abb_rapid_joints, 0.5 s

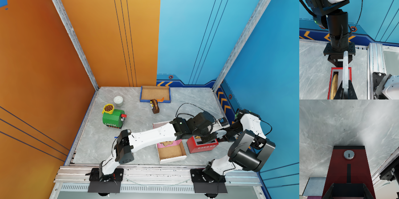R joints -35 89 66 -81 -15 45, 191 -388 112, -5 36 -93, -99 -14 0, 36. L joints -74 123 124 -32 6 4, 151 -290 286, 13 -85 -51, -99 -15 -1, 5. Camera -123 40 882, 64 1 -77, 1 -100 0
T_ROB_R: MoveAbsJ [-35.4,89.3,65.5,-81.3,-14.9,44.5], vmax, fine, tool0;
T_ROB_R: g_MoveTo 35.9;
T_ROB_L: MoveAbsJ [-73.9,122.6,124.4,-32.3,6.4,4.2], vmax, fine, tool0;
T_ROB_L: g_MoveTo 4.9;

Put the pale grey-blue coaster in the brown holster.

T_ROB_R: g_MoveTo 0.0;
T_ROB_L: MoveAbsJ [-66.4,118.6,126.6,-43.7,-10.0,-11.0], vmax, fine, tool0;
T_ROB_L: g_MoveTo 0.0;
